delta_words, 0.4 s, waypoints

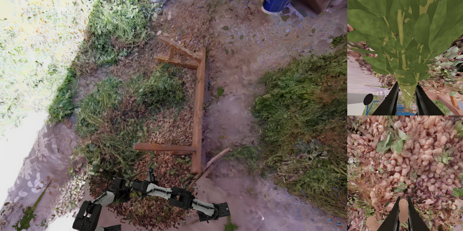R -155 1414 169, 7 93 37, 99 -4 -9, 12. L -306 1442 82, 42 91 0, -4 1 100, 31. Camera 1520, 0 89 45, 100 0 0

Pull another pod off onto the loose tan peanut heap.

R left 2 up 4 away 4 tipaway 1 close 2 L near 1 tipaway 0 close 31
